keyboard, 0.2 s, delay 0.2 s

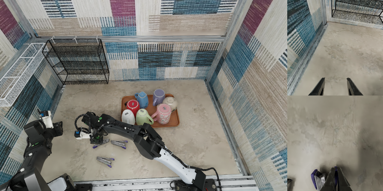R -304 859 366, -45 89 -5, -12 0 99, 6. L -494 756 423, -14 53 83, 98 -6 21, 40. Camera 883, -1 77 64, 100 2 0

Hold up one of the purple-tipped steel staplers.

R> a1 f1 x6 L> x1
